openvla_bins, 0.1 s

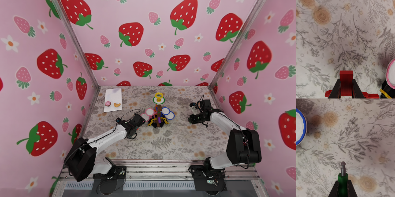R 319 164 906, -29 32 90, 94 -9 33, 13. L -124 221 860, -14 20 97, 58 -78 24, 17. Camera 886, -1 -63 -78

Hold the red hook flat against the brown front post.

134 129 132 130 134 122 0 126 132 129 120 131 126 0
